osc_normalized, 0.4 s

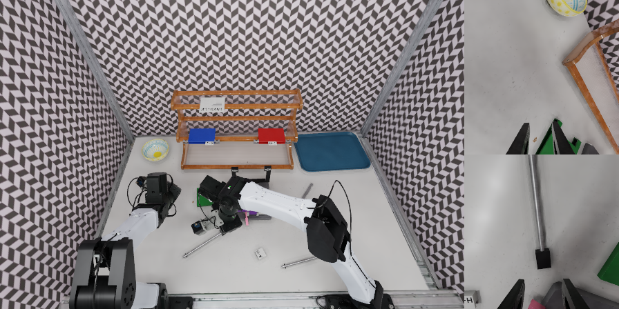R 239 110 72, 1 18 -98, 89 44 9, 40. L 374 308 83, 72 3 -70, 59 -56 58, 25. Camera -104 64 875, 64 1 -77, -1 -100 -2

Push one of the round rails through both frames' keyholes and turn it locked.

[0.066, -0.004, -0.053, -0.016, 0.005, 0.025, 0.13, 0.001, -0.001, -0.004, 0.000, 0.000, 0.000, 0.48]
